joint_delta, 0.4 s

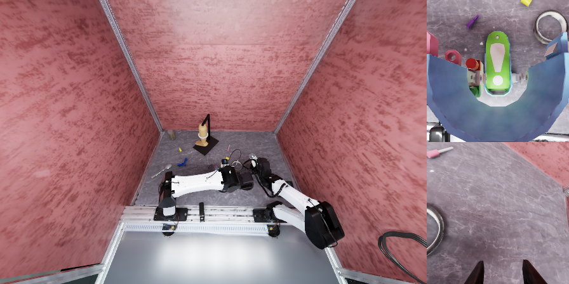R joints 20 62 25 1 19 -20, 318 -254 122, 84 -6 -55, 24 -85 47, 36. L joints -79 103 101 -84 -28 -84, 144 -14 209, 48 4 -88, 10 -99 1, 14. Camera -130 52 873, 64 0 -77, 1 -100 1

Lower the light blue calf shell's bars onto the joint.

R500500500500500500501 L493498468528498498486
